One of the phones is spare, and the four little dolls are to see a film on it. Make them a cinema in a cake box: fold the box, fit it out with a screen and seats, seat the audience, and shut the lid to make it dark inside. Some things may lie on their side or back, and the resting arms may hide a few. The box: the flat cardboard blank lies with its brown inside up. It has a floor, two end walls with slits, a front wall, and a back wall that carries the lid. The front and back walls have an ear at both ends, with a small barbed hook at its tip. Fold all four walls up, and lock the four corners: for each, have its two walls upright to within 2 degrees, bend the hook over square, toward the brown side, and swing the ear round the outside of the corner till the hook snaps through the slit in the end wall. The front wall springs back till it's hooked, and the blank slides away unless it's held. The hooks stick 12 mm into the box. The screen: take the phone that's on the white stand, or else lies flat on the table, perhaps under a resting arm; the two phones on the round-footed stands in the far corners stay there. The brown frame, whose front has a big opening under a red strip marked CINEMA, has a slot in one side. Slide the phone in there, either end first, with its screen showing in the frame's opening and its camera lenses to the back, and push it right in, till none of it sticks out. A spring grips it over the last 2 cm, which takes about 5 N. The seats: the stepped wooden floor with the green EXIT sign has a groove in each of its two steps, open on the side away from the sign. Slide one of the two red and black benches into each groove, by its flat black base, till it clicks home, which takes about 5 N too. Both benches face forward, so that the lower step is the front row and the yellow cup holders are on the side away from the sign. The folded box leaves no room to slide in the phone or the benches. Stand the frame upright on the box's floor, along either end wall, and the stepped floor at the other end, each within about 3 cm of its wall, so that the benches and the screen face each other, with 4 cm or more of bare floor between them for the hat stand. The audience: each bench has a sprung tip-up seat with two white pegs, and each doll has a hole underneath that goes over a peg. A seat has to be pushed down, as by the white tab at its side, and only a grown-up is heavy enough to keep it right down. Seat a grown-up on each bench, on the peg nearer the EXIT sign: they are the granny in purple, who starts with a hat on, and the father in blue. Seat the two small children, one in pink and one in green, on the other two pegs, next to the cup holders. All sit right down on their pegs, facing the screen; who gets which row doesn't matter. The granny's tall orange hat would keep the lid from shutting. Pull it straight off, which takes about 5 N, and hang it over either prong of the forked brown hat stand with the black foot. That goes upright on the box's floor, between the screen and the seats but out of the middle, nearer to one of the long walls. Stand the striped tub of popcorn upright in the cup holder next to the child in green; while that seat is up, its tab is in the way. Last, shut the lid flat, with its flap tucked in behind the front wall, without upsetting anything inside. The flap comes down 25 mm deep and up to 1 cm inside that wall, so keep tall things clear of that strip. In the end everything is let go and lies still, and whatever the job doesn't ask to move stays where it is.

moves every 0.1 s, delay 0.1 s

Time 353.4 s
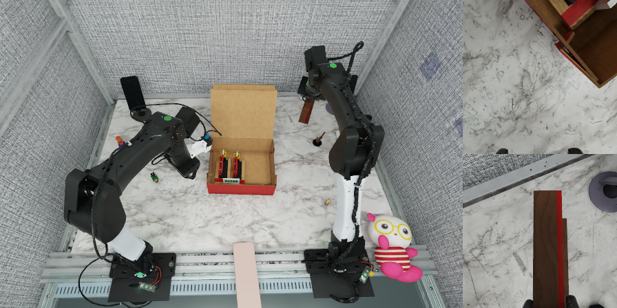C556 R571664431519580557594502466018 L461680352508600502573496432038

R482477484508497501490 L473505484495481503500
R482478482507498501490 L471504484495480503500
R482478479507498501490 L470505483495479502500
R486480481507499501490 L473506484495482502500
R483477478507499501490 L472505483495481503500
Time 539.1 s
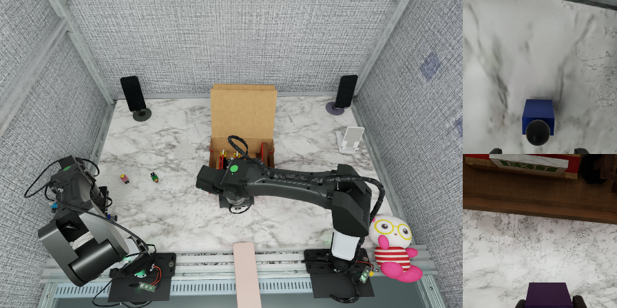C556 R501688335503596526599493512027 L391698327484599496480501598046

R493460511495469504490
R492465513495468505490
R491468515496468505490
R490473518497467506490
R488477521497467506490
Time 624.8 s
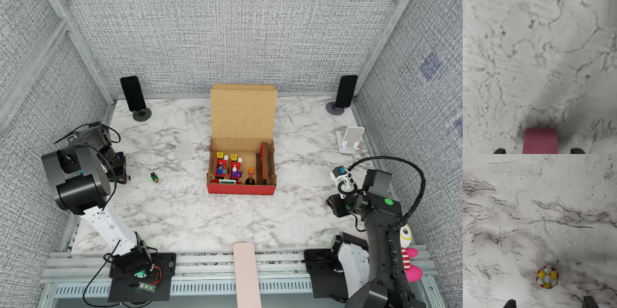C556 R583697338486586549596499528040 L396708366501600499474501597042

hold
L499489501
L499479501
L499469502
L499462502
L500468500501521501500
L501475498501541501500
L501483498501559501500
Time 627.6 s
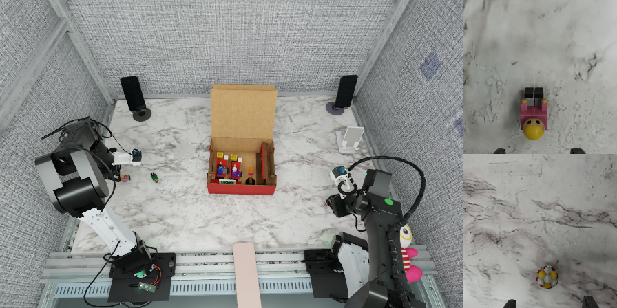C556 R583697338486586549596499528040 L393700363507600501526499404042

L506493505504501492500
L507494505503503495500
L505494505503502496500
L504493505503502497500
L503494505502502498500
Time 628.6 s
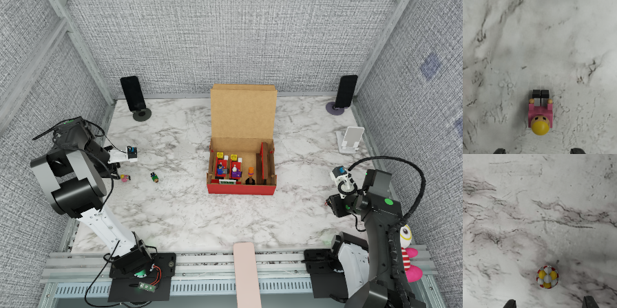C556 R583697338486586549596499528040 L393698364516599505526501403042

hold
L501508501
L502515501
L502519501
L502519500
L502517500
L502515501501500500500
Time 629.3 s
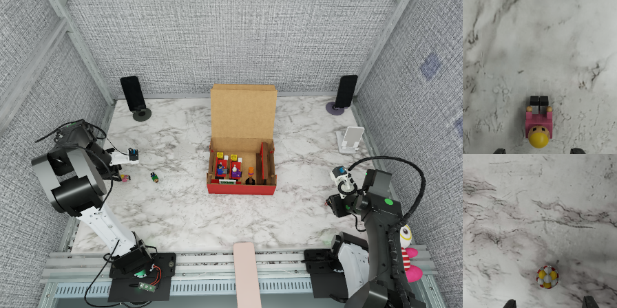C556 R583697338486586549596499528040 L393702364516599504526500403042

L502515501
L502515501
L502515500
L503513500
L503512499
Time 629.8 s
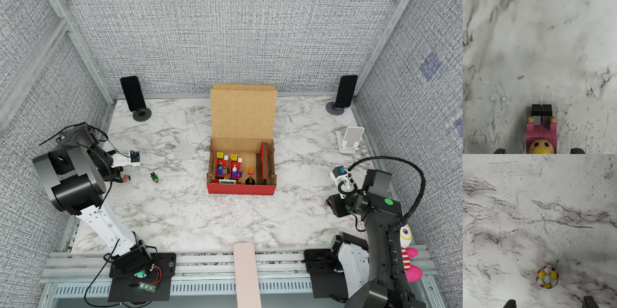C556 R583697338486586549596499528040 L393705364516599505526500403042

L503510499
L502508499
L502507499500500500492
L503506499500500500492
L503506499500500500492
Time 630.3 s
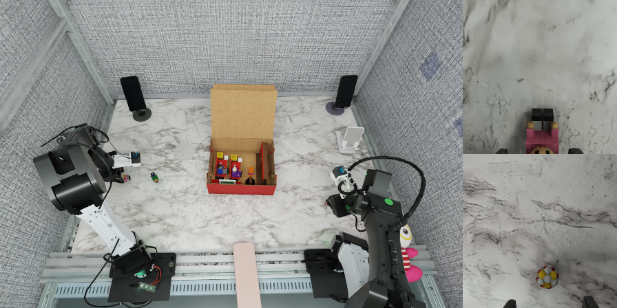C556 R583697338486586549596499528040 L393706365516599505526501403035

L503506498
L502505499
L501502500
hold
hold
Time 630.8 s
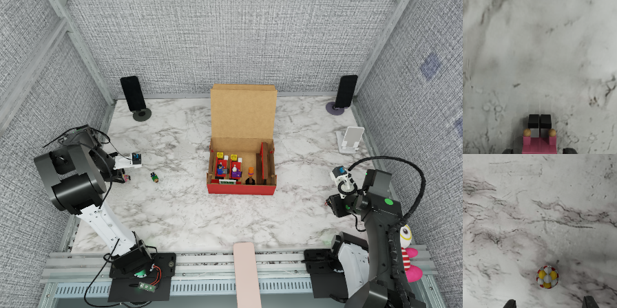C556 R583697338486586549596499528040 L394708364516599505525501403032

L500501499499500500492
L500500499499500500492
hold
hold
hold
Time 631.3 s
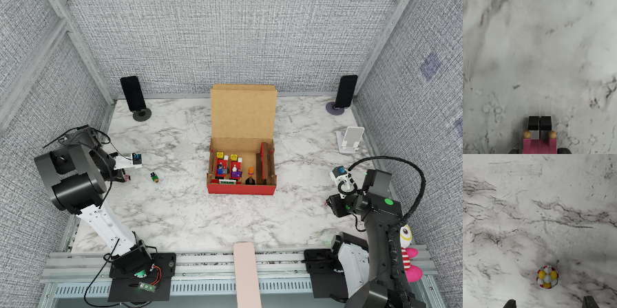C556 R583697338486586549596499528040 L394708364516599505525501403025

hold
L500500500500500500492
L500499500500500500492
L500499500500500500486
L500499500500500500487
L500499500500500500487
hold
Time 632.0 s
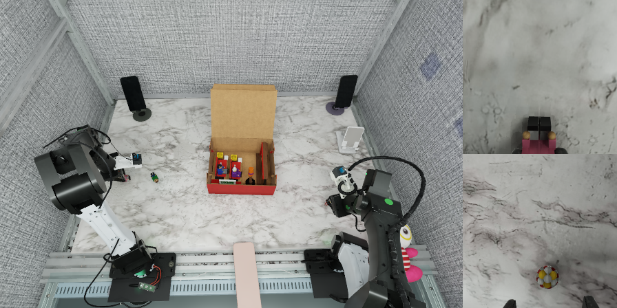C556 R583697338486586549596499528040 L394708364516599505525501403020

hold
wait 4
L500482500
L500464500
L499441501503502502490
L499425501505503503490
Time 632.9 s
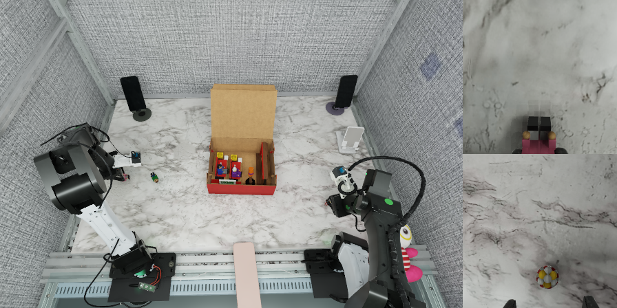C556 R583697338486586549596499528040 L394702365517598504525499403020

L502415497506505504490
L505413495506506503490
L525426495504507502490
L543437496502507501490
L554461498500507499490
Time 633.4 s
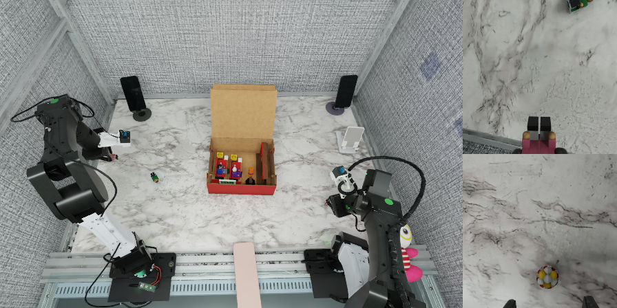C556 R583697338486586549596499528040 L396674368513598512519509402020

L551477500500504499490
L544489501
L531493503502498499490
L531494504503498499490
L534495505503498499490
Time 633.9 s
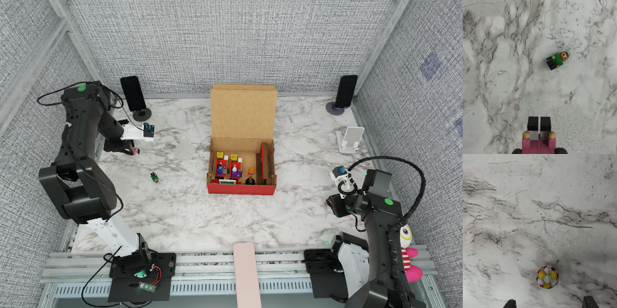C556 R583697338486586549596499528040 L417667368515599508510506401020

L540495507503499499490
L534495507504499499490
L533495507504498499490
L534494509505498499490
L539494512505499499490
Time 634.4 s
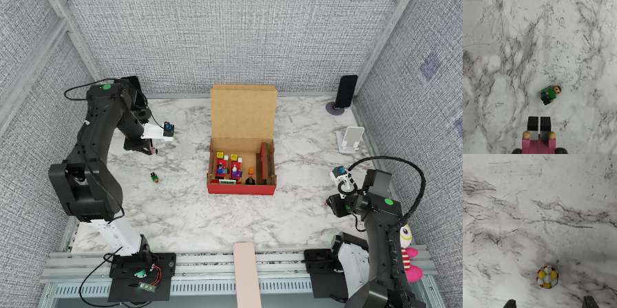C556 R583697338486586549596499528040 L432668368516599505508503400020

L533494512506499499490
L532494514506498499490
L533494517506498498490
L538494520506499498490
L533496519506499498490
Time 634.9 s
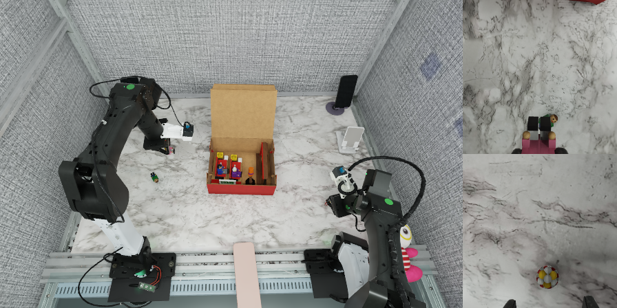C556 R583697338486586549596499528040 L448667369517598504504504400020

L534497519505499498490
L536496519505499498490
L541495521505499498490
L535496517505499498490
L534498516505499498490
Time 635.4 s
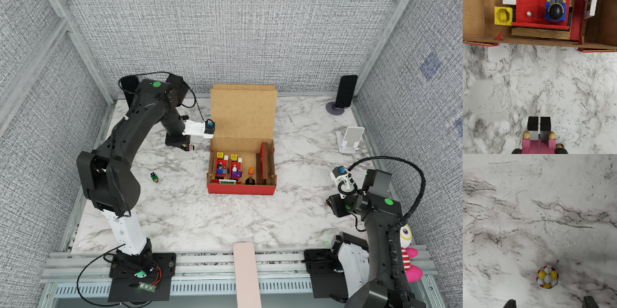C556 R583697338486586549596499528040 L462667371518598504501504400020

L535498516504499498490
L541498519505500498490
L535498517504500498490
L529509514503500499490
L525519513502499500490
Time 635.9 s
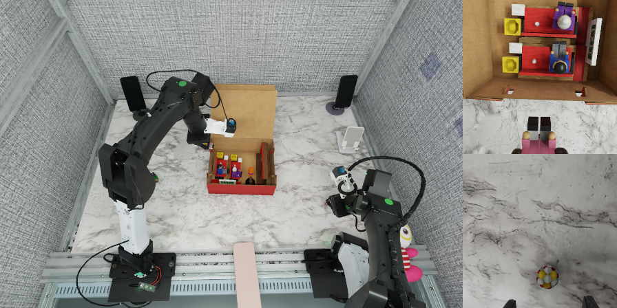C556 R583697338486586549596499528040 L477668373520598504497504400020

L526526515501500500490
L524525516
L517526515503501500490
L509522514504500500490
L503522513504500500490
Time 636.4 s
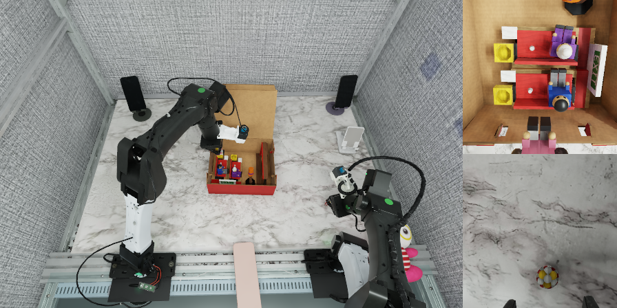C556 R583697338486586549596499528040 L485677374518598499495500400020

L502522512503500500490
L502520512503500500490
L502517512503501500490
L502514511504501500490
L502514510503501500490
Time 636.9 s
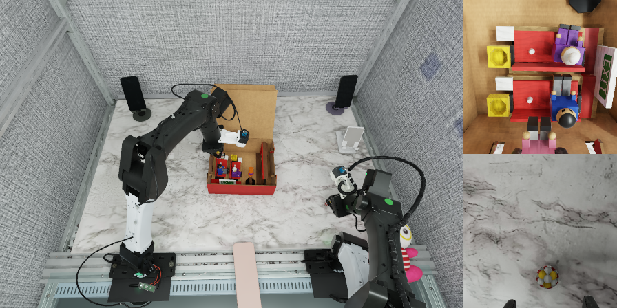C556 R583697338486586549596499528040 L485684375517599498495498400020

L501514509503501500490
L502514510503501500490
L501512509503501500490
L501509509504501500490
L501507508504501500490
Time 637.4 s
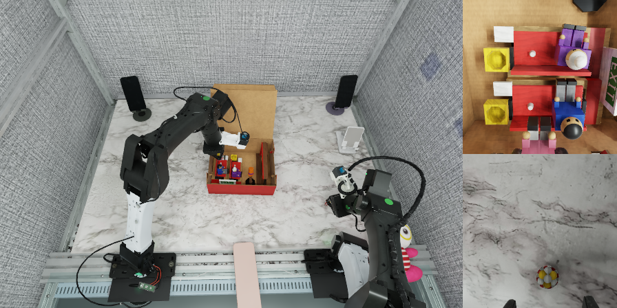C556 R583697338486586549596499528040 L486687375517599497495498400020

L501505508504501500490
L501504508504501500490
L501504508504501500490
L500503507503501500490
L500502505
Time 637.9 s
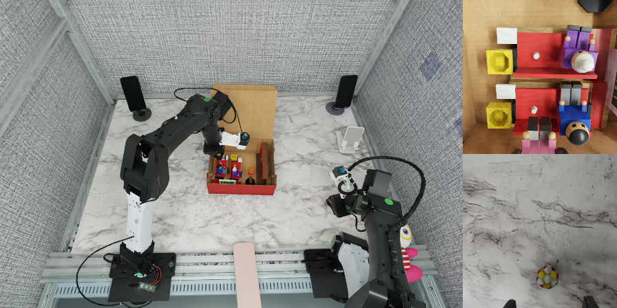C556 R583697338486586549596499528040 L486688376517599499495500400020

L500501503
L499501502
hold
hold
hold
hold
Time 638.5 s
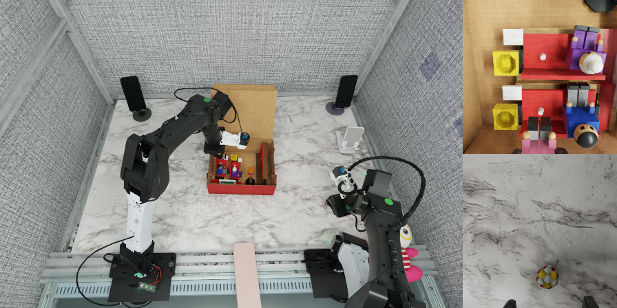C556 R583697338486586549596499528040 L486689377517599500494501400020

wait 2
L500505499
L500511499
L500511499
L501510501
L502508503
L502509503
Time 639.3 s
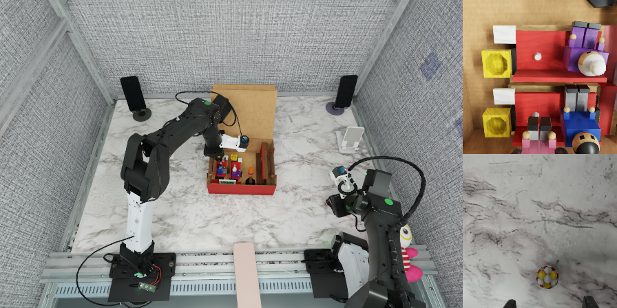C556 R583697338486586549596499528040 L486692377516599499494500400020

L502507502
L502507503
L501507502
L501509502
L501509501
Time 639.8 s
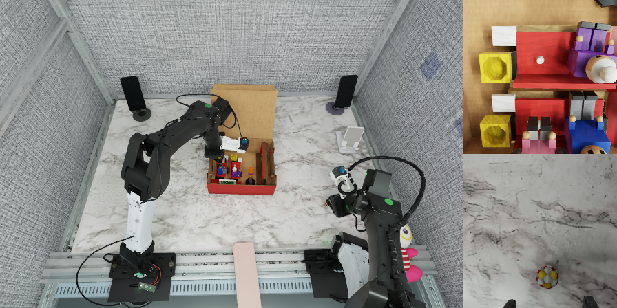C556 R583697338486586549596499528040 L486695377517599499494500400020

L502506502
L501503502
L501501502
hold
hold
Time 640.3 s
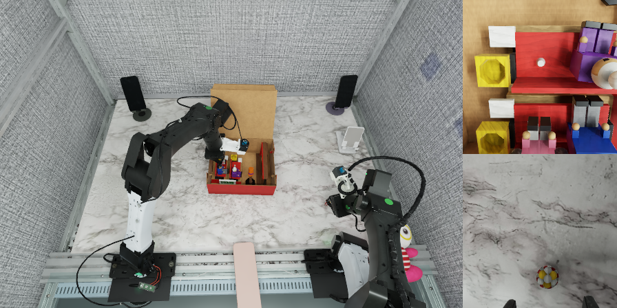C556 R583697338486586549596499528040 L486697377517599499494500400020

L501502500
L500503500
L500503500
L501503501
L501503501
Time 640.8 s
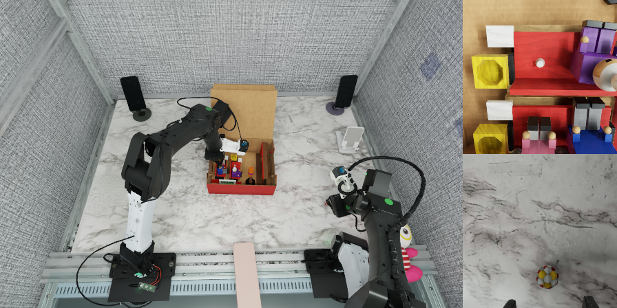C556 R583697338486586549596499528040 L486698377517599500494501400020

L501504501
L500506500
L500507500
L500505500
L501503501
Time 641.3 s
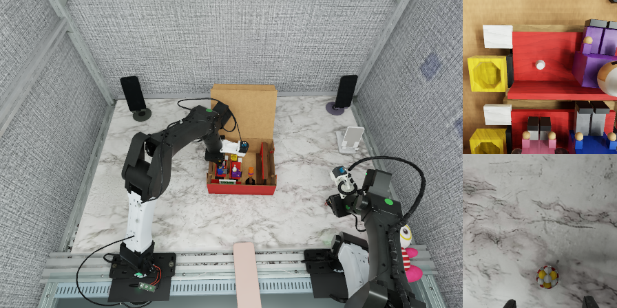C556 R583697338486586549596499528040 L486700377517599500494501400020

hold
hold
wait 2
L500500500500500500514
hold
hold
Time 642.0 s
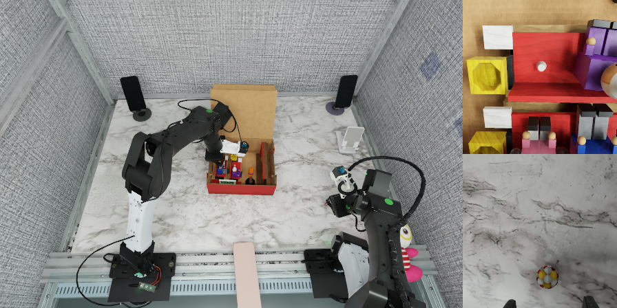C556 R583697338486586549596499528040 L486700377517599500494501400032

L500500500500500500492
L500500500500500500492
L500500500500500500494
hold
hold
